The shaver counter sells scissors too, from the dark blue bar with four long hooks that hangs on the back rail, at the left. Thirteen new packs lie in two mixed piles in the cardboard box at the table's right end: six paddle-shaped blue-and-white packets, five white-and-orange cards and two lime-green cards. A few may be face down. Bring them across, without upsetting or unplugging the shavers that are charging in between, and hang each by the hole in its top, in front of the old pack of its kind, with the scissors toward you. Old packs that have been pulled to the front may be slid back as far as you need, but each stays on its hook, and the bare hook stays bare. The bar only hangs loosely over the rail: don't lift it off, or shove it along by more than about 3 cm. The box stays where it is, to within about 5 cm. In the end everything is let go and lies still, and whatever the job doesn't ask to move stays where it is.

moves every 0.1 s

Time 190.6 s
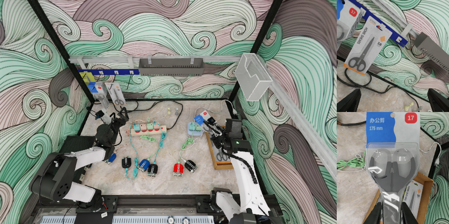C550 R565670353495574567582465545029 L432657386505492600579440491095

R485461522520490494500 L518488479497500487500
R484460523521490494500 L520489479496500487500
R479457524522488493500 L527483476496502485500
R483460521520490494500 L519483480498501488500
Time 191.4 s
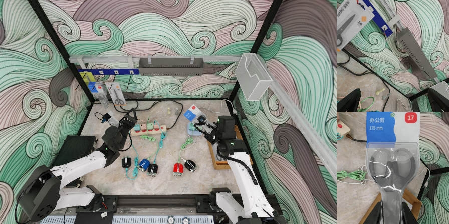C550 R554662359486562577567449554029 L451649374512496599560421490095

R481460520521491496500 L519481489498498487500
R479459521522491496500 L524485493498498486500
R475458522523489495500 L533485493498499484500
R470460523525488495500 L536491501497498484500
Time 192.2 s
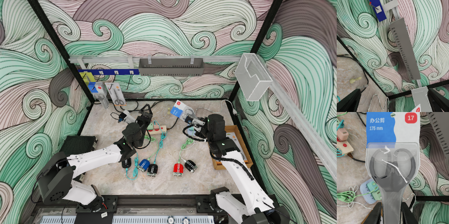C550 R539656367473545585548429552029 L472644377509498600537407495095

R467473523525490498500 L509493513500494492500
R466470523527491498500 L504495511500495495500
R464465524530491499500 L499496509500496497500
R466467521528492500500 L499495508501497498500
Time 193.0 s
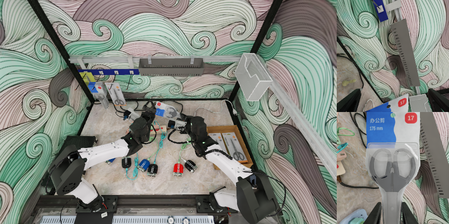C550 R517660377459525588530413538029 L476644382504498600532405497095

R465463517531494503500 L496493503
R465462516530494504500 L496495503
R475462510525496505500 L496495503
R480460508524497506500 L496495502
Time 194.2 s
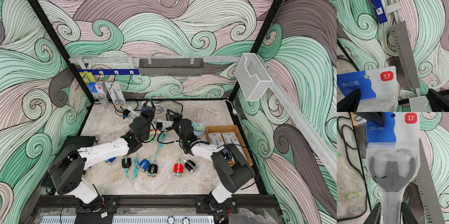C550 R499660386450501587523404515029 L475643383503498600533406497095

R491464502515499507500
R494464501514499507500
R496464499513499507500
R496465499512499507500
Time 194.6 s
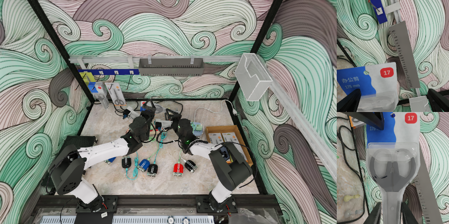C550 R498659386450499587523404513029 L475643383503498600533406497095

R497467499512499507500
R497467499511499507500
R497470499510499507500
R498477498508499505500
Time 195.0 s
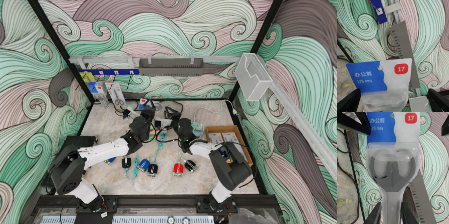C550 R498654387450492586527404507029 L475643383503498600533406497095

R499484498506500504500
R500492499503500502500
R500496500
hold
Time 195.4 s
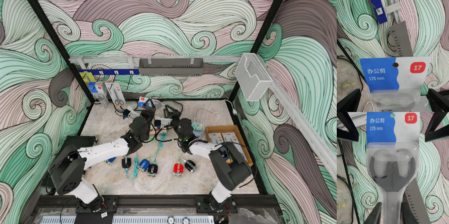C550 R497651386450487585529404503029 L475643383503498600533406497095

hold
R501502501
R501502501
R501502501
R500502501
R500502500
R500502500
R501502500
R501502500
R500502500 L499500501500499498500
R500502500 L499500502500499497500
L499500504500499497500
L499500506500499497500
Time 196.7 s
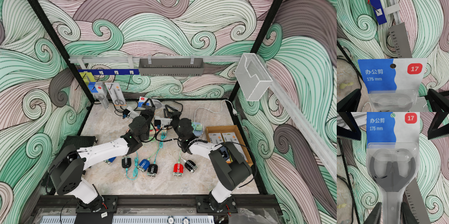C550 R497651386450487586529404503029 L474642383502497600531405496095

L499502508
L499504509499498499500
L501507509
L502511510
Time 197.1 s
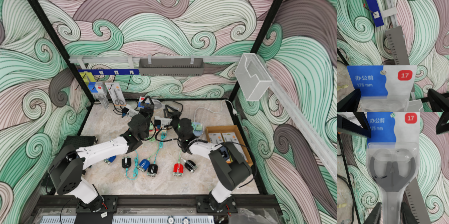C550 R497651386450488586529404503029 L474639384501495600528404495095

L502515509497499501500
L502517508497499502500
L502516507497499502500
L502516507497499502500
L501515506497499502500
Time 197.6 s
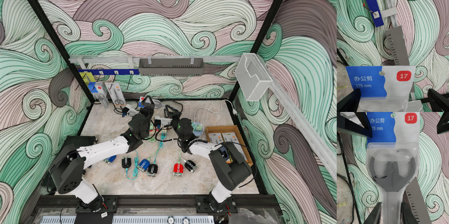C550 R498651387451488586529404503029 L474639385501495600528404495095

L501515506497499502500
L501514505
R499499499 L500510504
R499498499 L499506502
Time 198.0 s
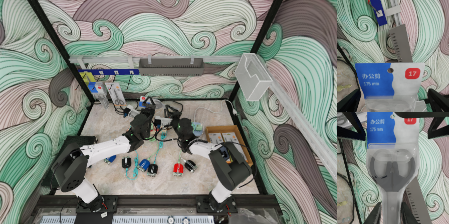C550 R498652387451489586529404504029 L474642386500497600530405497095

R498498498 L499502501
hold
R501498500 L502499498
L502498498
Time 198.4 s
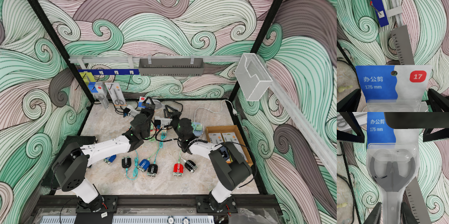C550 R497651386450488586529404504029 L474643387499498600530405498095

L502499498
L502499499
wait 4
L500499499501500500495
L500499499501500500495
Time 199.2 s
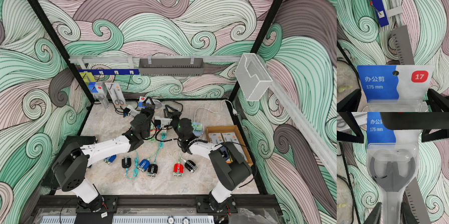C550 R497651386450488586529404503029 L474643387499498600530405498093

L500499499501500500490
L500499500500500500490
L500500500500500500490
L500500499500501500490
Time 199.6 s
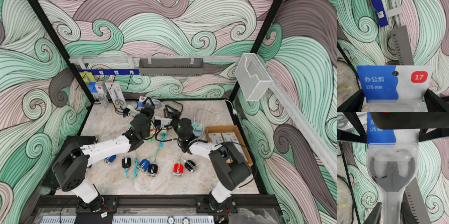C550 R497651386450488586529404503029 L474643387499497600530404498084

L500500500500501500495
L500500500500501500495
L500500499500500500495
L499500500500500500505
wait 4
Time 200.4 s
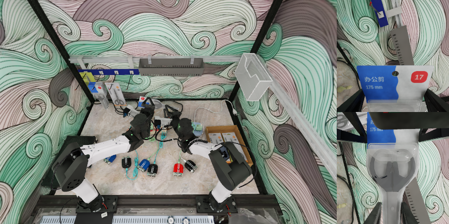C550 R497651386450488586529404503029 L474643387499497600530404498084

R500501499500500500518
R501501499500500500518
R507502493500500500512 L498499503
R513505487 L496497507
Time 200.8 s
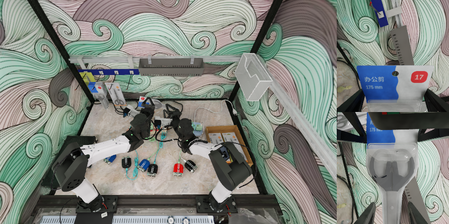C550 R497651386450487586530404503046 L474643387499497600530404498084

R524506479495501500500 L488494513500501505500
R532503476493502500500 L479492518500501508500
R528500482494502500500 L482491516500501508500
R529507486488503500500 L477487512501503512500
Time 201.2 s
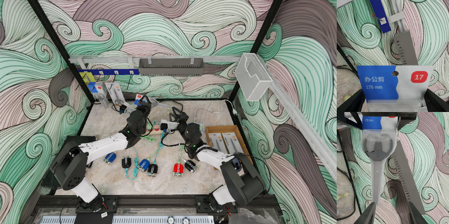C550 R507648378452488587532405504046 L467644392498499600536407500084

R531519490480504498500 L472484508501504516500
R527525492480504497500 L474482505502504514500
R529525492477505498500 L468485504501503517500
R529531492474506498500 L469490503500504520500
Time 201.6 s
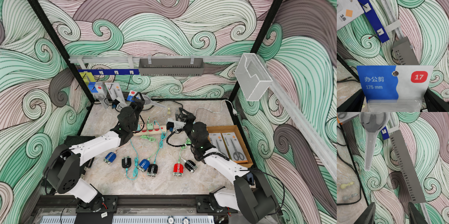C550 R515647376456496590533407512046 L458640395499498600547412499084

R526531494475505497500 L475495502499504518500
R528525492476506499500 L470493503500504520500
R529521492476507500500 L469492503500504522500
R525517492479506500500 L474493502500504519500
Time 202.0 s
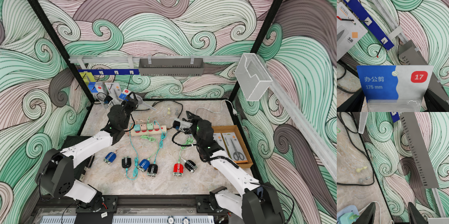C550 R526653374465517592535411530046 L446640397500500600565424499084

R527515491479508501500 L470491502501503520500
R529517489477508502500 L469491502501504521500
R526516490479508502500 L473492501500504519500
R528515489479509502500 L469491502500503520500
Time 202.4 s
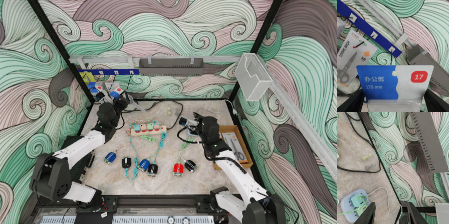C550 R534654372472530591540417539046 L435639398500500600576435500084

R528516487478509503500 L470490502500504522500
R525514488480508503500 L475490502501504519500
R526513487480509504500 L470489502501503520500
R526514485479510504500 L470487502502504521500
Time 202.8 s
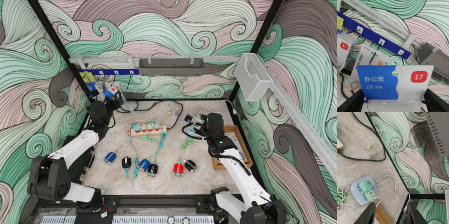C550 R542656370480544588547426548046 L425639400501503600587450501084

R523512486482509504500 L474485501502504518500
R525514486481510504500 L471487501503504520500
R528517485478511505500 L472490501504506523500
R522515487481509504500 L479488500505506519500
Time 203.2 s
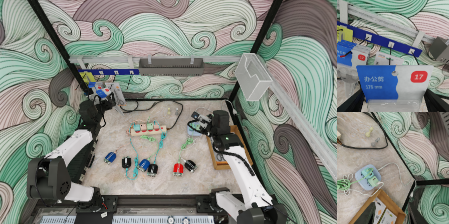C550 R553657368490556582558436551046 L412641401501506600595470500084

R521516486481510505500 L478498500505505519500
R520519484480510506500 L480507500504506519500
R520518487482510506500 L483511500504506517500
R521519487482511506500 L476517502503503515500
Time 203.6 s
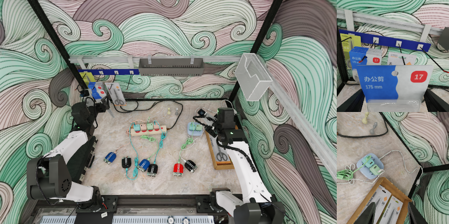C550 R559659366496566575565445552046 L404644400503506600599485498084

R520521485481511507500 L477520504504502514500
R518519486483510506500 L479517504504502512500
R521521485481512507500 L477514509504500509500
R523523484480514509500 L476510514505499507500
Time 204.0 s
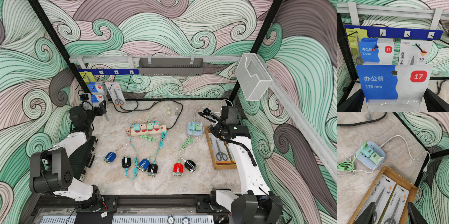C550 R567664363502576565576457549046 L395654402502508600600496498084

R527525483478516510500 L479503519506499505500
R527526482478517511500 L483497522506499503500
R525526480478517511500 L489485520507500503500
R524525480478518512500 L493476516508500503500
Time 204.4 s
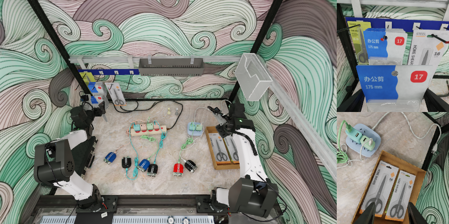C550 R578670361506586550588471539046 L391660407501510600600497500084

R523524480478518512500 L495476510508500503500
R523524480478519513500 L495482507507500502500
R512518482483512510500 L496486505505500501500
R510516481484511510500 L496488505505500501500
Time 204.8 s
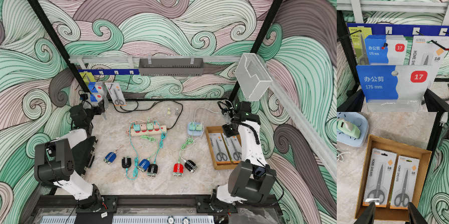C550 R586675359507594535596484525046 L390658408500508600600498500084

R508514482485510510500 L496487505505500501500
R511514484486511510500 L496487505505500501500
R506512485488508508500 L497488504504500501500
R502511485489506508500 L499491502503501501500
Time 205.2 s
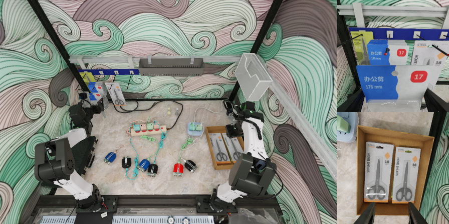C550 R591678357505596526598491515046 L389655409500504600600499500084

R501509487490505507500 L500495501
R503509488490506507500
R502510488490505507500
R501509488490505507500
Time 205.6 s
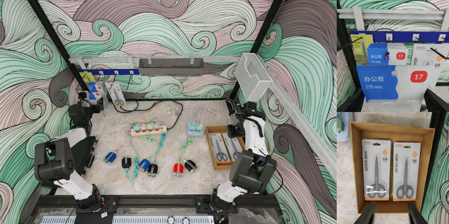C550 R593680356504598522599494509046 L389654409501503600600499499084

R501508488490505507500
R502508488490505507500
R499507488491503506500
R496506488492501506500
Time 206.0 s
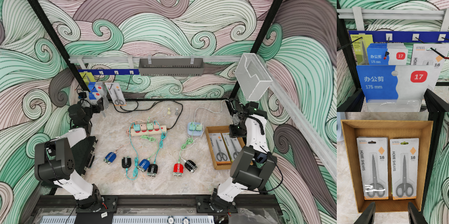C550 R596681356503598518600496505046 L389654409501503600600499499084

R494504489494500505500
R494503490494500505500
R494504490494500505500
R494503490494499505500
R495503491495499504500
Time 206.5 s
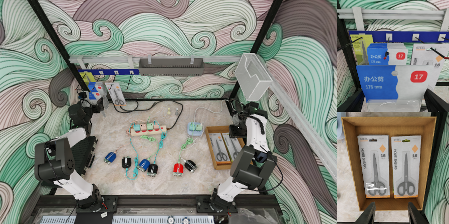C550 R595681354501599516600499504046 L389654409501503600600500499084

R496503493496499503500
R497502496
R499501498
hold
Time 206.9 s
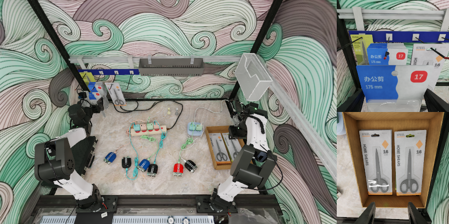C550 R594682353498599512600501504046 L389654409501503600600500499084

hold
hold
hold
R503503501503500500495 L498501503
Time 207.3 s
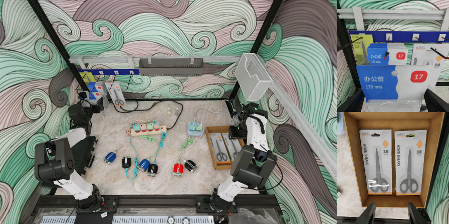C550 R594682353498599512600502505045 L389654409501503600600499499084

R504507501505500500495 L497500506500499500500
R509517501510500501500 L494499511
R512525501516500502500 L492499514501499500500
R517528504522499501500 L492499513
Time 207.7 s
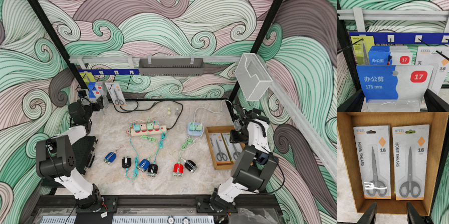C550 R597689350494598517600505502042 L387654413501503600600500499084

R520527510527497499500 L494501510
R522526516530495496500 L497500507
R522524519531494494500 L499499507
R517512520526495494500 L499500505
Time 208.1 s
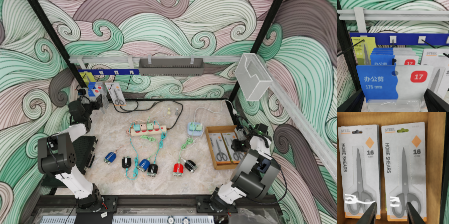C550 R602702348492593536600507503042 L386654415500502600600500500084

R514507521523495493500 L500501503
R512504520520495492500 L500502502
R510508514517496493500 L500501502
R508507510513497495500
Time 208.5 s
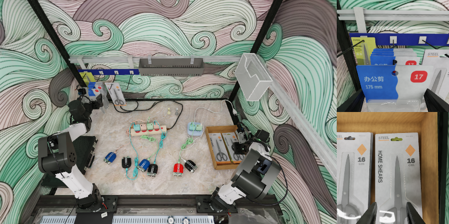C550 R605707351495587549600502507042 L386654416500502600600500500084

R507505510511497496500
R504506509509497497500
R501509505506498498500
R499512503504499499500
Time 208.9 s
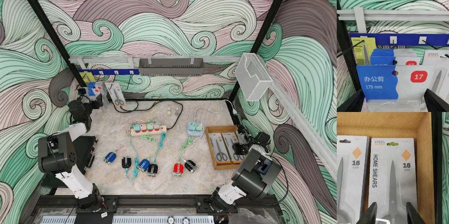C550 R607708353496584555600499509042 L386654416500502600600500500084

R500511502504499499500
R500508502503499499500
R499507502
R498507502
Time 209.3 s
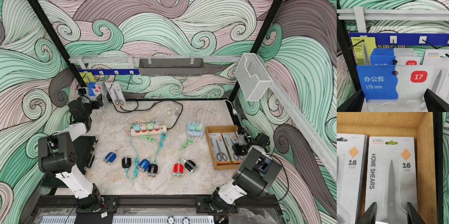C550 R608710353497583556600498509042 L386654416500502600600500500084

R498506501
R497506500
R497504500
R497504500
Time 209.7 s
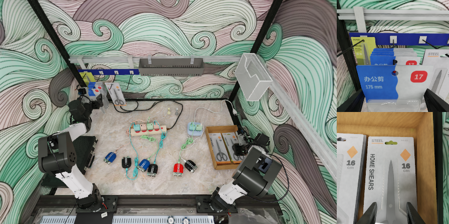C550 R608711354497583556600498509042 L386654416500502600600500500084

R496504500
R496504500
R497503500
R499501501
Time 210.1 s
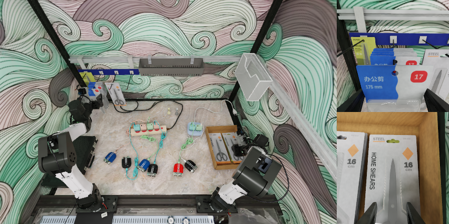C550 R607712353496583556600498509042 L386654416500502600600500500084

hold
hold
hold
hold
